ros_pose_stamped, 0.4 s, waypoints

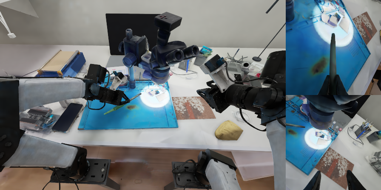R 215 -213 254, 77 32 -56, 55 -77 32, 45. L 284 79 87, 30 -66 -69, -51 -73 47, 12. Camera -79 -11 546, 66 2 -75, 3 -100 0
right_pose: {position: {x: 0.2146, y: -0.2129, z: 0.2536}, orientation: {x: 0.815, y: 0.336, z: 0.471, w: 0.000}}
right_gripper: {position: 0.0445}
left_pose: {position: {x: 0.2839, y: 0.0790, z: 0.0873}, orientation: {x: 0.897, y: -0.199, z: 0.239, w: 0.313}}
left_gripper: {position: 0.0119}

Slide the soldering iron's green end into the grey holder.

right_pose: {position: {x: 0.2260, y: -0.1801, z: 0.2205}, orientation: {x: 0.680, y: 0.490, z: 0.545, w: 0.009}}
right_gripper: {position: 0.0442}
left_pose: {position: {x: 0.2579, y: 0.0525, z: 0.0853}, orientation: {x: 0.865, y: -0.209, z: 0.123, w: 0.439}}
left_gripper: {position: 0.0000}
